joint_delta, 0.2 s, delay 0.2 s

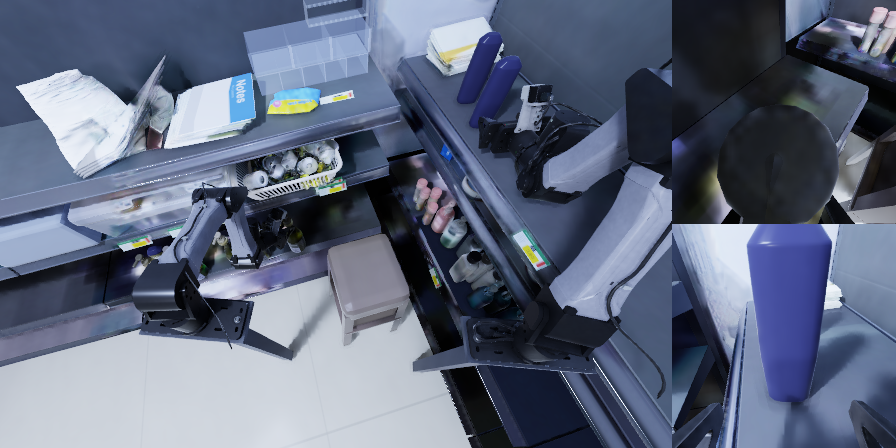R joints -10 119 43 66 -20 -4, 498 -335 607, 97 17 -16, 17 -99 -1, 91. L joints 7 200 85 84 33 18, 402 263 187, 76 -47 -45, -53 -85 1, 36. Camera -84 -1 1078, 49 8 -87, 8 -100 -5

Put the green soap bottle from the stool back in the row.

R500500500500500500501 L509458454482558539464
